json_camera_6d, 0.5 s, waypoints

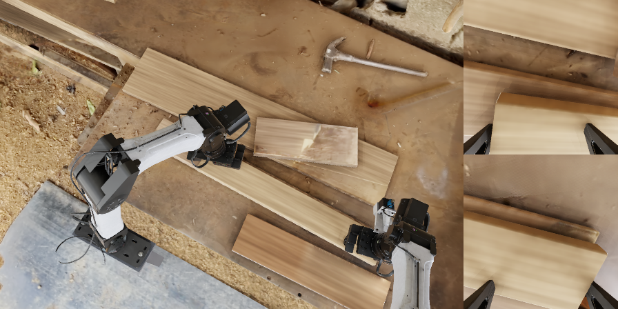R 337 234 1078, -13 23 96, 95 31 5, 95. L -34 14 1143, 10 33 94, 97 19 -17, 95. Camera 1144, 0 -31 -95
{"right": {"position": [0.337, 0.234, 1.078], "rotation": [0.286, -0.921, 0.263, 0.949, 0.310, 0.053], "gripper": 0.095}, "left": {"position": [-0.034, 0.014, 1.143], "rotation": [0.232, -0.926, 0.298, 0.967, 0.188, -0.171], "gripper": 0.095}}

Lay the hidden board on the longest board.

{"right": {"position": [0.311, 0.216, 1.085], "rotation": [0.241, -0.947, 0.212, 0.942, 0.281, 0.182], "gripper": 0.095}, "left": {"position": [0.003, 0.012, 1.146], "rotation": [0.248, -0.934, 0.257, 0.939, 0.166, -0.302], "gripper": 0.095}}
